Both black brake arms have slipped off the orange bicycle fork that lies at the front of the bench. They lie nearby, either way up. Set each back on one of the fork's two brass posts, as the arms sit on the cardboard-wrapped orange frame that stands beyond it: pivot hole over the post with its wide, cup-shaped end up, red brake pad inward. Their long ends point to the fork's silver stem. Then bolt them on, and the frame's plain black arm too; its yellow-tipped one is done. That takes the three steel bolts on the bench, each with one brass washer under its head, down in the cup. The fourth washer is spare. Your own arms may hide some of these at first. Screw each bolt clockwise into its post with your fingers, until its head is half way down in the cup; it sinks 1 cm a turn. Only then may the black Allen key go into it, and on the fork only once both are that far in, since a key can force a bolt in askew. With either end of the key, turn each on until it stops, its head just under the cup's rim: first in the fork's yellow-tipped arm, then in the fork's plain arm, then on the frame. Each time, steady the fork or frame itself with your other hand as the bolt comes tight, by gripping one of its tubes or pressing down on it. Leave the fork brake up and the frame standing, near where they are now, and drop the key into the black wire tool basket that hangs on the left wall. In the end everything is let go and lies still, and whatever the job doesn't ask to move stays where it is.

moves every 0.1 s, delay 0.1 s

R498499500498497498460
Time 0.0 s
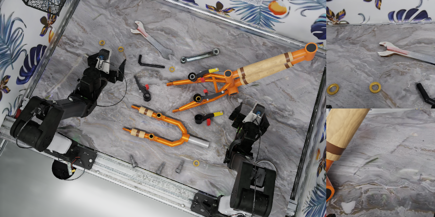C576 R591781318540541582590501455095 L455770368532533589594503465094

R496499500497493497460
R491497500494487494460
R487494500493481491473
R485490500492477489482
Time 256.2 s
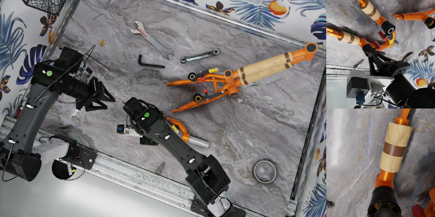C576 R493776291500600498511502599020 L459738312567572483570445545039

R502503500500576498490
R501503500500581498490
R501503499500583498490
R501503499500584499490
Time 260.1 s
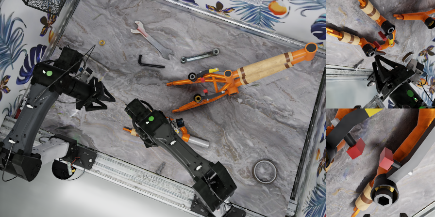C576 R492770291494600504528505404030 L459738312567572483570445545039

R500486503503499501500
R500486503503499501500
R500486503503499501500
R500486503503499501500
R500486503503499501500
R500487503503499501500
R500489503503499501500
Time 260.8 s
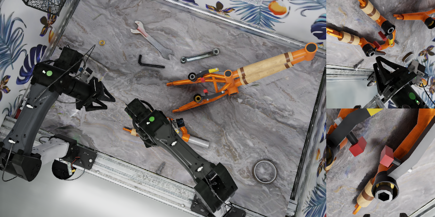C576 R492769291493600505528507404030 L459738312567572483570445545039

R501492502
R501493502
R501494502
R500494502
R500494502
R500494502
R500494502
R500494502
R500495502
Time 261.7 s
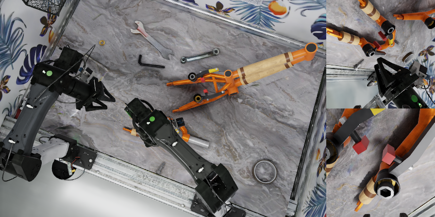C576 R492767291493600506528507404030 L459738312567572483570445545039

R500496501
R500498500
hold
hold
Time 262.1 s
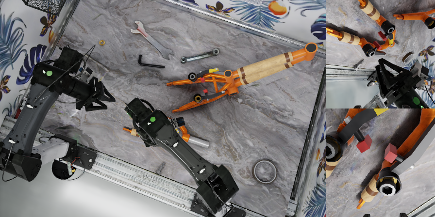C576 R492766292493599507529509405030 L459738312567572483570445545039

R500500500502477498500
R500500500504455497500
R500500500505436495500
R500500500506427495500
R500500500506422494500
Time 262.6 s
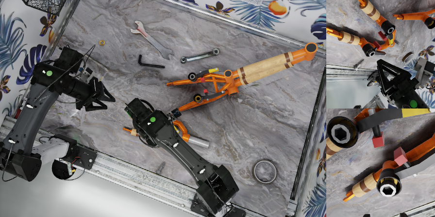C576 R492766291493599507564510424030 L459738312567572483570445545039

R500501500506420494500
R500501501506419494500
R499501501506418494500
R499500502506418494500
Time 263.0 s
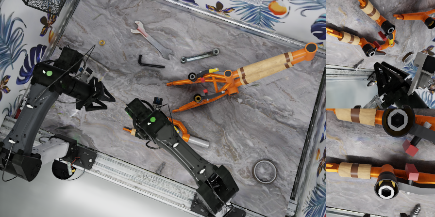C576 R493766291493600507598508480030 L459738312567572483570445545039

R499500502506418495500
R498501502506418495500
R498502502505417495500
R498502502505417495500
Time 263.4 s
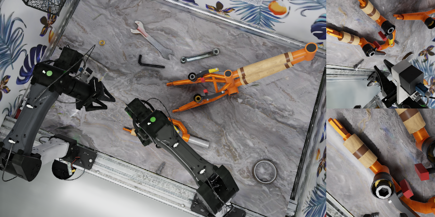C576 R493766291494600506583501556030 L459738312567572483570445545039

R497502502505417495500
R497502502505418495500
R496502501505418495500
R496503501504418495500
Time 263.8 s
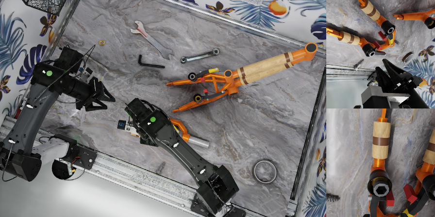C576 R494765292496600507508493599030 L459738312567572483570445545039

R496503501504418495500
R495503501504417495500
R495503500504417495500
R495503500503440497500
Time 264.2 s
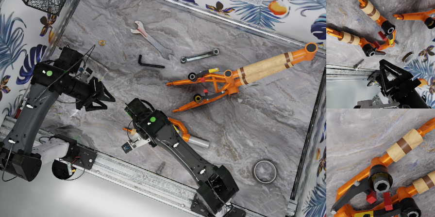C576 R494765292497600508435492576030 L459738312567572483570445545039

R495503500501463499500
R495503500500481501500
R495503500499490502500
R495503500499495502500
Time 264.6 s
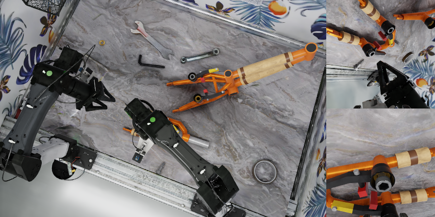C576 R494765292497600509411493546030 L459738312567572483570445545039

R495503500499498502500
R495503499
R496503499
R496503499
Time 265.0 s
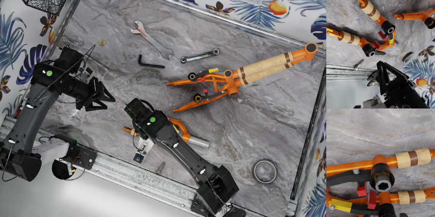C576 R494765292496600509410493542030 L459738312567572483570445545039

R496503499
R496503499
R496503499
R496504499
R497503499
R497503498
R497507498497500501504
R498510498497500501500
R498516499496500500500
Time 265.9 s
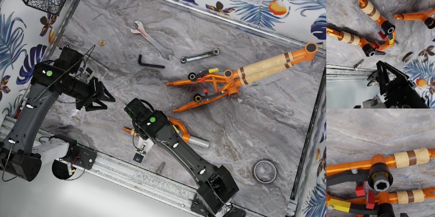C576 R493765293496599509410492542032 L459738312567572483570445545039

R499521499495500499500
R500522498494500498500
R501525497493501497500
R501528496492501496500
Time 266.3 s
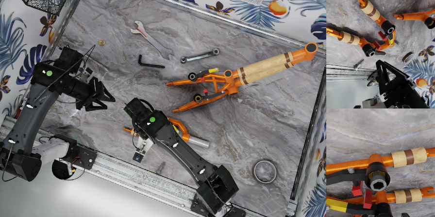C576 R493766293495599510409492542033 L459738312567572483570445545039

R501525496493501497500
R501524496493501497500
R502523496493501497500
R502524495493501497500
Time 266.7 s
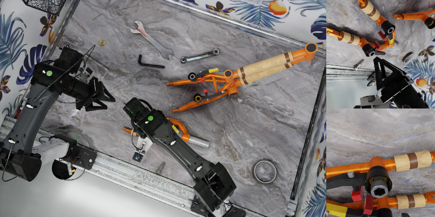C576 R493768293497600508409494542033 L459738312567572483570445545039

R502525495492501497500
R502525495493501497500
R503525495492501497500
R503523495493501497500
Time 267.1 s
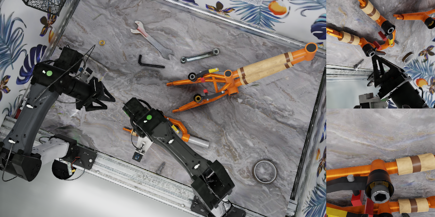C576 R493770293499600507409496542033 L459738312567572483570445545039

R503521495493501497500
R503519495494501498500
R503518495494501498500
R503518495494501498500
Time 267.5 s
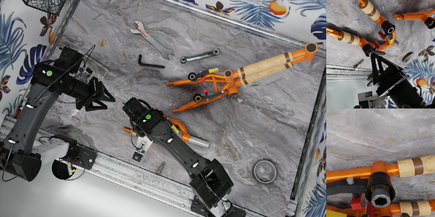C576 R493771293499600506409497542033 L459738312567572483570445545039

R503518495494501498500
R503518495494501498500
R503518495494501498500
R502515495494501499500
R501509496496501500500
R499503498
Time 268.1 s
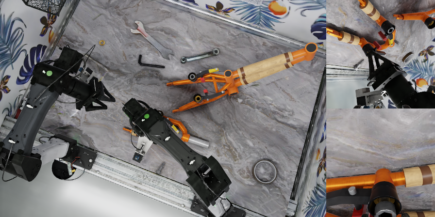C576 R493775292502600502409501542033 L459738312567572483570445545039

hold
hold
R500500499499501500495
R500500499499501500495
R501500499499523500494
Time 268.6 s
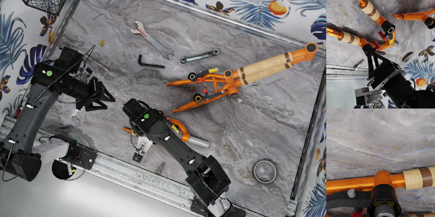C576 R493776292501600501409501542030 L459738312567572483570445545039

R501500499499546501494
R501500499499565501494
R501501499499575501494
R501501499499580501494
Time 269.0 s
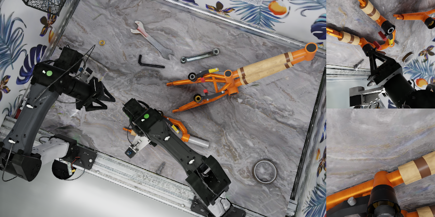C576 R493776292501600501432500573022 L459738312567572483570445545039

R501501499499583501494
R500501499499585501495
R500501500499585501495
R500501500499585501507
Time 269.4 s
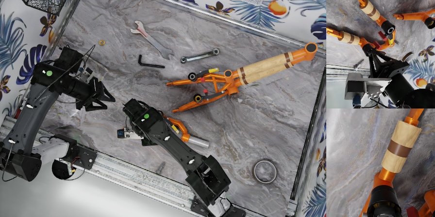C576 R493776291501600500492500600021 L459738312567572483570445545039

R500501501500585501500
R500501501500586501500
R500500502501586501500
R500500503501586501500
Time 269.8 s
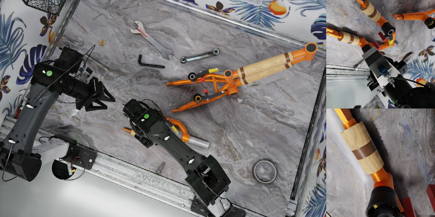C576 R493777290501600499572500569021 L459738312567572483570445545039

R500500503501586501500
R500500504501586500500
R500500504501586500500
R500500504502586500500
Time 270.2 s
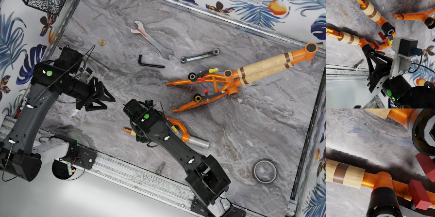C576 R493777290500600498600500506021 L459738312567572483570445545039

R500500504502586500500
R500500503501585500500
R501500503501585500500
R501500503501562500500
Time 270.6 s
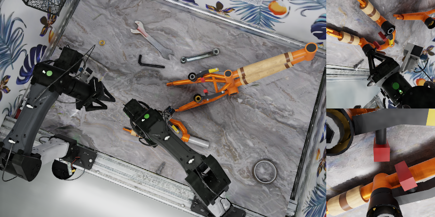C576 R492777290499600499566500425021 L459738312567572483570445545039

R501500502501540500500
R502500502501521499500
R502500502501511499500
R502499502502506499500
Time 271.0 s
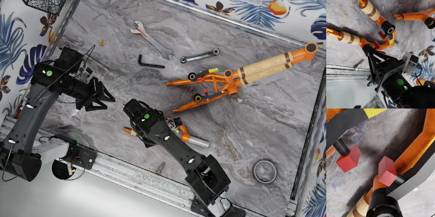C576 R492777291499600499532500405021 L459738312567572483570445545039

R502500502502504499500
R502500502502503499500
R502499502502503499500
R503499503
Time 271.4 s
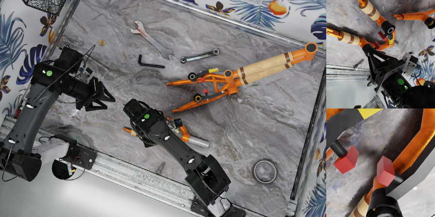C576 R492777291499600499529500404021 L459738312567572483570445545039

R503499503
R503500503
R502499502
R502499502
R502499503502501499514
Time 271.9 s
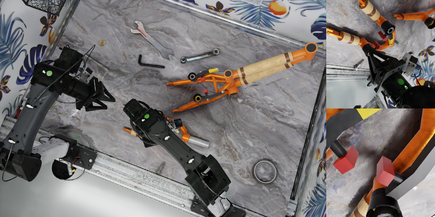C576 R492777291499600499528500404021 L459738312567572483570445545039

R503499503502501499508
R503499503
R504499501
R504499501
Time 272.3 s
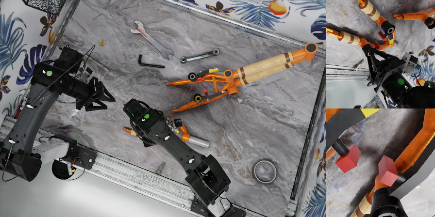C576 R492777291498600500528500404030 L459738312567572483570445545039

R504499501
R504499501
R503492500
R502484499502501500500
R502474501505501503500
R502464504509500506500
R502465504509500506500
R502472504507500505500
R502486502504500502500
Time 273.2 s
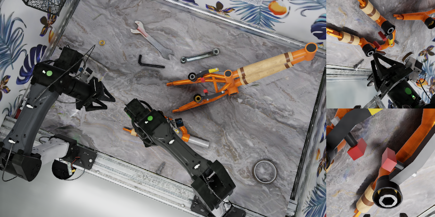C576 R492771291494600505528506404029 L459738312567572483570445545039

R502493502
R501494501
R501494501
R501493501
R502493502
R502493502
R502494502
R501493502
R501493501
R501493501
R503494495502496499500 L509496502502498500500
R505495489503493498500 L519491505503496499500
R508495482503489497500 L531486509505494499500
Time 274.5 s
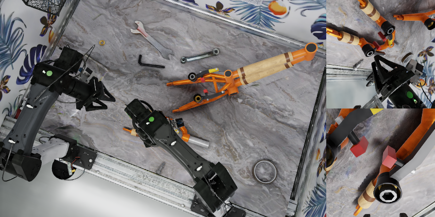C576 R492770291493600505528507404029 L459738312567572484570445546039

R506491478505485497500 L538480513507491498500
R504489478506482497500 L542476517509489497500
R503489486506486498500 L530481517508489497500
R504491487505487498500 L531481519508488497500
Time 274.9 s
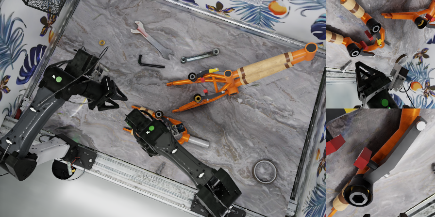C576 R494772283497600503541504409029 L471734312568573488569444546039

R506492485505486497500 L534481520508487497500
R507493479505483496500 L542477521509488497500
R504491485506486498500 L533481519508490497500
R505491485506486498500 L533481521508488496500
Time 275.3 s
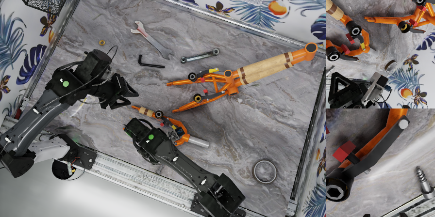C576 R496772276500600504553503415029 L481730315569573497564441549039

R506492484505486497500 L535480520508488496500
R506494480505484496500 L543476520509488496500
R504493486505487498500 L535479518508490496500
R506493486505487497500 L534479519508489496500
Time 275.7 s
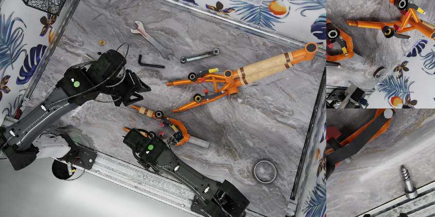C576 R497772270502600505562502422029 L489727317569572504561439551039

R507493484505486497500 L535478519509488496500
R508494479505483496500 L543474520510488495500
R507493485504487497500 L534479515509491495500
R506496491504490498500 L531479517508489495500
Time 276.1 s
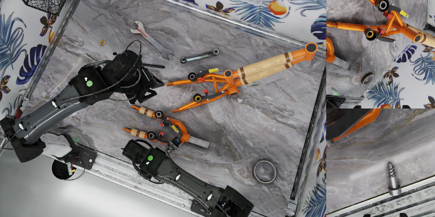C576 R499773263505600506574501432029 L502722321569571514556436553039

R505499495504492498500 L530479516508489495500
R505502494504492498500 L533477516508490495500
R502500495505492500500 L531480513508492495500
R500498498505493501500 L524483513507492496500
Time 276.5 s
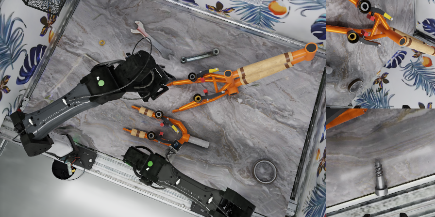C576 R501775260508599506578497437029 L509719323569569521551433554039

R499499502506495502500 L516486510506494496500
R498502505505496502500 L510488507505496497500
R498504506505497502500 L507490505504497497500
R497503506505498502500 L507491504504498497500
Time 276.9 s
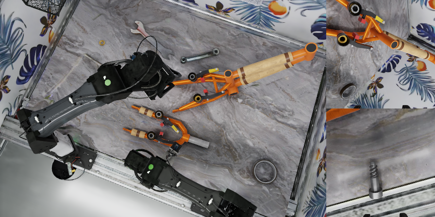C576 R502777258509599507581497441029 L513717326568568527548431554039

R496503507505498502500 L507493503504498497500
R497504507505498502500 L507493503503499497500
R497505507505498502500 L507493502503499497500
R498503506504498501500 L507493502503499497500
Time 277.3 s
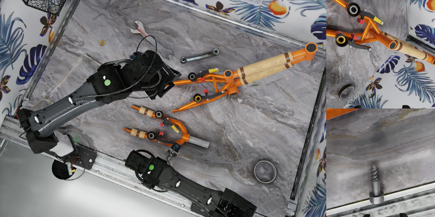C576 R502780258508599507581498441029 L513716326568568528547431555039

R497499507504499501500 L507493502503499497500
R497497507504499501500 L507493503504499497500
R498497506504499501500 L507493502504500498500
R498497506504499500500 L507493503504500498500
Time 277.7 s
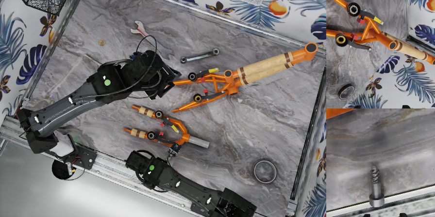C576 R502780258507599508581499442029 L513716326568568528547431555039

R498497506504499500500 L507493502504500497500
R499497506504499500500 L507493502504500498500
R499497505503499500500 L507494502504500498500
R498497505503499500500 L507494502504500498500
R498497505503499500500 L507494502504500498500
R498497505503499500500 L507494502504500498500
R498497505503499500500 L507494502504500498500
R498497505503499500500 L506493502503500497500
R498497505503499501500 L504493503503500497500
R498497504 L503494502
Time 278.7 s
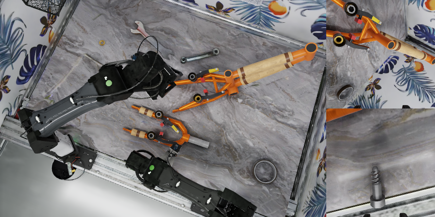C576 R502780258508599509581499442029 L514716326568567529547430554039

R498498503 L502496502
R498498503 L501497501
R498498502 L501497501
R498498502 L501497501
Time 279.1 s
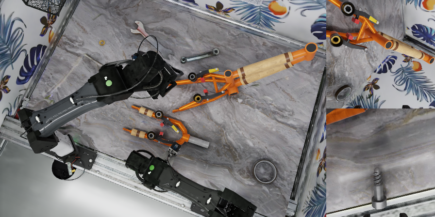C576 R502780259508599510582500442029 L515715326569566529546429554039

R499498502 L500498501
R499498502 L500498501
R499498502 L500498501
R499498502 L500498501
R499498502 L500498500
R499498501 L500498500
R499498501
R499498501
R499498501
R499498501
R499502502
R500507503501499500500
R500515504
R502521503500497499500
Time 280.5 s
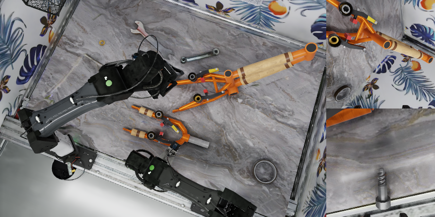C576 R501781260506599512582502443029 L515715327569566530545428553039

R503524503
R502522504
R501519504
R501516503
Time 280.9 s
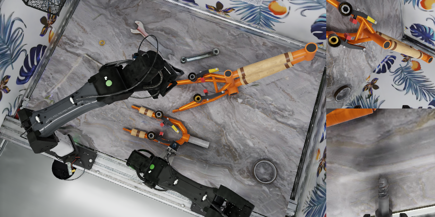C576 R501786261506599512583501445029 L515715327569566530545428553039

R502515501499499499500
R503515501
R503515500
R504514500
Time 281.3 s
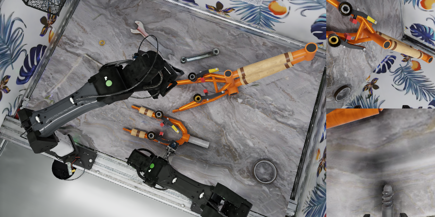C576 R501789262505599512584502446029 L515715327569566530545428553039

R503511499
R503509499
R504507498
R504507498
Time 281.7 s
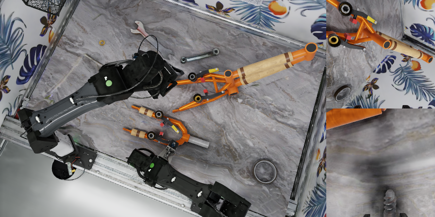C576 R501790262505599513584503446029 L515715327569566530545428553039

R505507497
R505507497
R505507497
R505507497
R505507497
R504506498
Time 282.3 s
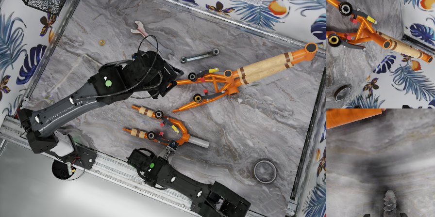C576 R501791262505599512584502446029 L515715326569565530545428553039

R502503499
hold
hold
hold
R500500500500500500471
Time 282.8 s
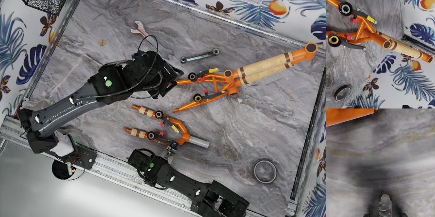C576 R502792262507599512584501446029 L515715326569565530545428553039

R500500500500500500471
R500500500500500500489
R500500500500500500489
R500500500500500500489
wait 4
R500493500
R501486500
R501473502500501501490
